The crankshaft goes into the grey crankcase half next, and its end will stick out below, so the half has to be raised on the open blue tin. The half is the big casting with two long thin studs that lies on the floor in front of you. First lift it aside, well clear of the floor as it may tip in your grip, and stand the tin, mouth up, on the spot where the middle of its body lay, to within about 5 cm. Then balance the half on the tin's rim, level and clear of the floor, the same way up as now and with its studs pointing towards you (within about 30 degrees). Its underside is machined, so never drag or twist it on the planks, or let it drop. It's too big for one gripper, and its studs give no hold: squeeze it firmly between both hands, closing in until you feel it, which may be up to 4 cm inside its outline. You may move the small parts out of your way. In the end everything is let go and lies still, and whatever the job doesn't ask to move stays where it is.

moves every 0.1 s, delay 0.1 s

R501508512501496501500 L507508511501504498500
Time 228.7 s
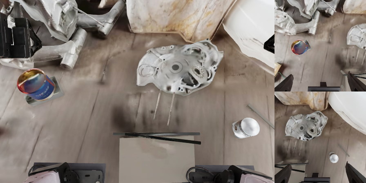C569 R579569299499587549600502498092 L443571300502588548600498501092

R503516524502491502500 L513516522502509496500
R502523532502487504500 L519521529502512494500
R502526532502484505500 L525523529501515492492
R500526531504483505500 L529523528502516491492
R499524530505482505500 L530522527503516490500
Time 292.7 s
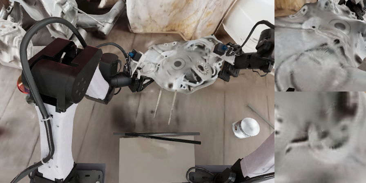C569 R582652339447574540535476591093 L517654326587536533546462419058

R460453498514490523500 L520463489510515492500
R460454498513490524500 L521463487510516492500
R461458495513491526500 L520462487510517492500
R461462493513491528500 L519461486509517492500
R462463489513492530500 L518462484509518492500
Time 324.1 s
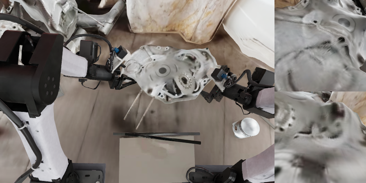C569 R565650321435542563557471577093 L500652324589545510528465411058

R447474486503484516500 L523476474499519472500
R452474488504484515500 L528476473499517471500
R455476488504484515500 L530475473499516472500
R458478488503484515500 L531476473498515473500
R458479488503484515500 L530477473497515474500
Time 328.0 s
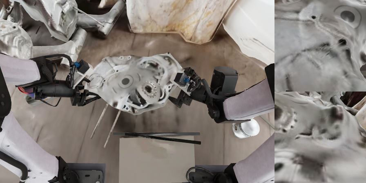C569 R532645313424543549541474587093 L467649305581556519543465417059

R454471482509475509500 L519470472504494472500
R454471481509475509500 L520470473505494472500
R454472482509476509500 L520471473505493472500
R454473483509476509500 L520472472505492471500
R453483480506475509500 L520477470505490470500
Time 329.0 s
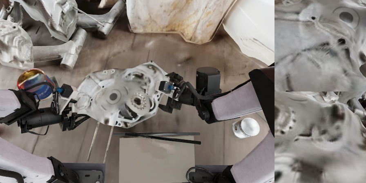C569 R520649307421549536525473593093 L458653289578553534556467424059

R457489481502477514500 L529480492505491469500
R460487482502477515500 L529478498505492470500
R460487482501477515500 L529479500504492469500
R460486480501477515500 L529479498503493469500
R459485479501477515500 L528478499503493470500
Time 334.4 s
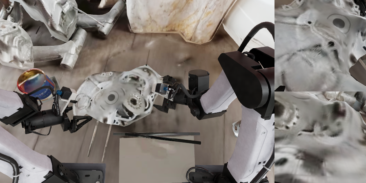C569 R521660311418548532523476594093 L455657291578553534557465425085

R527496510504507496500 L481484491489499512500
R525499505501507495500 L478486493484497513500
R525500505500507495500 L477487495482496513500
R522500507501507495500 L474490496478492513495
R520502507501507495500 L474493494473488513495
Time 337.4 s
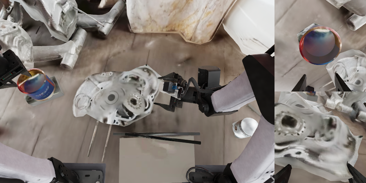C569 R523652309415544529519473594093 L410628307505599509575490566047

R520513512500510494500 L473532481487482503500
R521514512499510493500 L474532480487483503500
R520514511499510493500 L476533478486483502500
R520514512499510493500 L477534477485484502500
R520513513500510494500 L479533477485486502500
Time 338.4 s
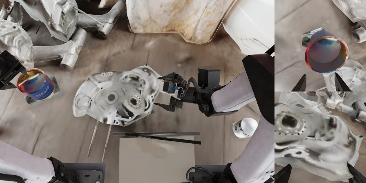C569 R523652308415544529519474595093 L407631308502600509562491578047

R520513513500510494500 L482527476486493501500
R518514510499509494500 L483528476486493501500
R513514506498507494500 L483528476486493501500
R508513503498505495500 L483527476486493501500
R506512502498504496500 L483528476486493501500
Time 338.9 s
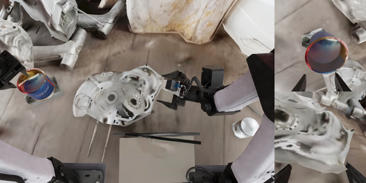C569 R526652311418545535524471593093 L406631308502600509562491578047

R506512501497504496500 L483527476486493501500
R506511501497504497500 L483527476486493501500
R505511501498503497500 L483527476486493501500
R505511500498503497500 L483528476486493501500
R505511500498503497500 L483527476486493501500
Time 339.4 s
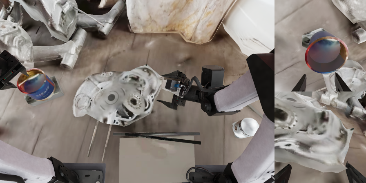C569 R526652312418545535524471593093 L406631307502600508561492579047

R505511500497503497500 L486524479488495501500
R505511500497503497500 L489520482489496502500
R505511500497503497500 L490520482489496501500
R505511500497503497500 L490520482489496501500
R505511500497503497500 L490520482489496501500
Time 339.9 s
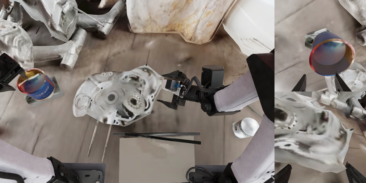C569 R526652312418545535524471593093 L405632307502600507560494580047

R505511500497503497500 L490520482490496501500
R505511500497503497500 L490520482490496501500
R505511500497503497500 L490520482489496501500
R504508500498502498500 L490520482489497501500
R503504500 L490520482489496501500
R502502500 L490520482490496501500
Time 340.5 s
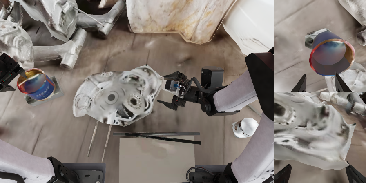C569 R527655312420548536525472593093 L405632307502600507560494580046

R501502500 L490520482490497501500
L490520482489497501500
L490520482490497501500
L486528477487496501512
L482535472484495502512
L483544472484495502506
L486548473485496501500
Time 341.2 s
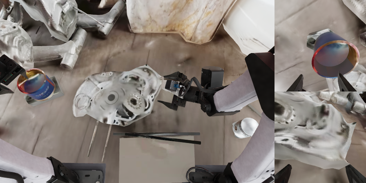C569 R528655312420548536525472593093 L402636306500600504559496581058

L492546473486497500500
L494543472486497500500
L494536473487497500500
L495534474487497500500
L495533475488497500500
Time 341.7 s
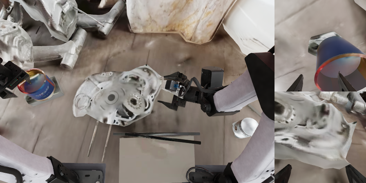C569 R528655312420548536525472593093 L402642305500600502559498581058

L495534474488497500500
L496534474487497500500
L496534473487497500500
L496535474487497500500
L496531474488497499500
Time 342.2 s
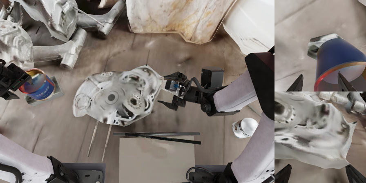C569 R528655312420548536525472593093 L401646305500600502559498581058

L496528474488497499500
L496525474488497500500
L496525474488497500500
L496525474488497500500
L496525475488497500500
L496525475488497500500
L496520478490497500500
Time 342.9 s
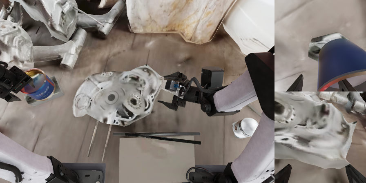C569 R528655312420548536525472593093 L401649303500600499558501581058

L496516481491498500500
L496517481491498500500
L499507490496499500483
L502498498500500500483
L501499497499500500460
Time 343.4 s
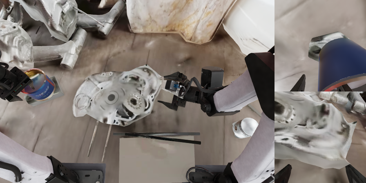C569 R528655312420548536525472593093 L402649303501600500558499581042

L500499496499500500460
L498500495498500501477
L498500494498500501492
L498501494498500501492
L498501494498500501492
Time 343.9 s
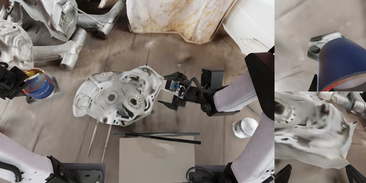C569 R528655312420548536525472593093 L402649304501600501558499581010

L498491494
L498480494
L497466496
L494452500500500503492
L488457509504500506492
L486468511506500507492
L489481506504500505492
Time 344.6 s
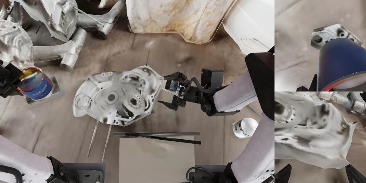C569 R528655312420548536525472593093 L403640302503600498558500581010

L492488502501500504492
L492488502501500504492
L492488502501500504492
L492488502501500504492
L492488502501500504492
L492488502501500504492
L492488502501500503492
L492488502501500503492
L493489503502500503492
L494490503502500503492
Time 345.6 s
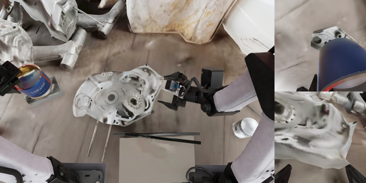C569 R528655312420548536525472593093 L403639302503600498558500581010

L494491502501500503492
L494491502501500503492
L494491502501500503492
L494491502502500503492
L494491502502500503492
L495491502502500503492
L496491503
L496492503
L496492502
L495492502
L495492502
L496492502
R502500494 L507482502
R504500488 L518472500
R506500483 L527464499502500501492
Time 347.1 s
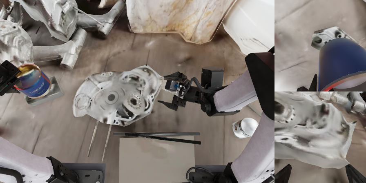C569 R528656311421549537526473593093 L404636302501600497559502581010

R506499479 L534467503503499501492
R505495480 L537474505503498500492
R504492481503499501500 L539479506502498499492
R501489488504498501500 L528488502501497498492
R501488488504498501500 L529491504501497498492
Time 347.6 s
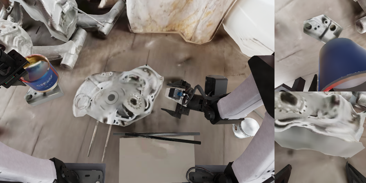C569 R531658304422551536527475593093 L418624304500600500561500579010

R502489486504498502500 L534491506501497498492
R504490481503498502500 L542488508501497498492
R502490486504498502500 L531490505501497498492
R499489493505498502500 L530491508502496498492
R497490497504498501500 L533491510502496498492
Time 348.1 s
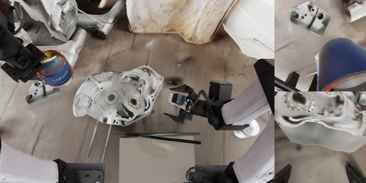C569 R533658300422551537527475593093 L430622307501600500561499579010

R497491497503498501500 L540489513503497498492
R497491497503498501500 L529489512503497499492
R497491497503498501500 L528489514504496498492
R497491496503498502500 L532490515503496498492
R497491496502498502500 L539491518503497498492
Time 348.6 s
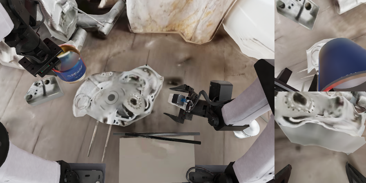C569 R533657300422550537527474593093 L443620311501600502561497579010

R497491496502498502500 L530494514502497498492
R497491497502498501500 L529498514501496498492
R497491497503498501500 L532502515500496498492
R498491498503499501500 L539503519499497498492
R498491498503499501500 L529505514498497499492
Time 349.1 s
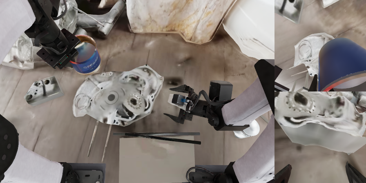C569 R533657300422551536526475593093 L457616317503600507562493578010

R498491498503499501500 L528507514499497499492
R498491498503499501500 L531507515499497499492
R498491498503499501500 L539507519499497498492
R498491498503499501500 L529507514499497499492
R498493499503499501500 L528508514499497499492
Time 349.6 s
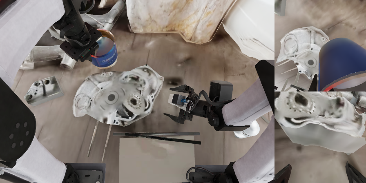C569 R533656300422550537526473593093 L470617322504600507562492578010

R498496498 L531508516499497499492
R498498498 L539509520
R498498498 L530509513
R498498498 L529510512499498499492
R498498498 L531511514
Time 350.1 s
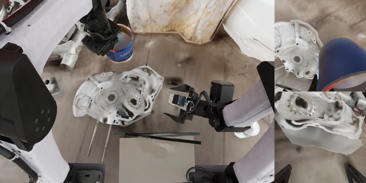C569 R533655300421549538526472592093 L482618327505600508562490578010

R498499498 L537512518
R498499498 L530512512
R498499498 L530513510499498500492
R498499498 L532514512
R498499498 L538515516500497499492
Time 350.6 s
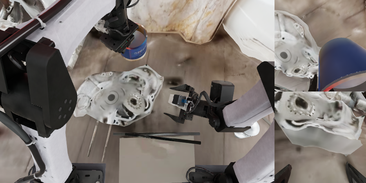C569 R533655300421549538526472592093 L495620333507599509562489578010

R499499498 L529515510
R499499498 L529517507
R498499498 L532517508499498501492
R498499498 L540519511
R498499498 L530518505
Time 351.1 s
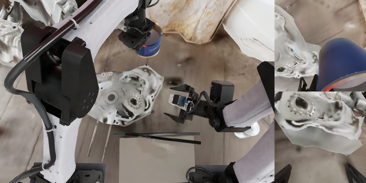C569 R533655300421549538526472592093 L509624337508599510562487577010

R498499498 L529521502
R498499498 L529522502500498501492
R498499498 L535525504
R499499498 L527522503
R499499498 L527525499
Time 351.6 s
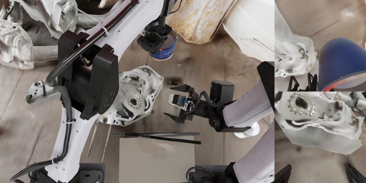C569 R533655299421549538526472592093 L522630336509599508563488577010

L527527498500498502492
R498499499 L529529499500498502492
L523527499500498502492
L516527496500498503492
L511524497501497503492
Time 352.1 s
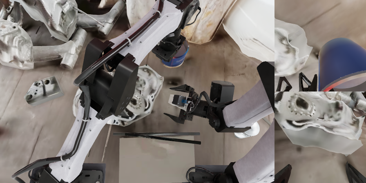C569 R533655299421549537526472592093 L532637333508599507564490577010

L509524499501497503492
L505528495499498504492
L503531493498498505492
L501531494498498505492
L500530493497498506492
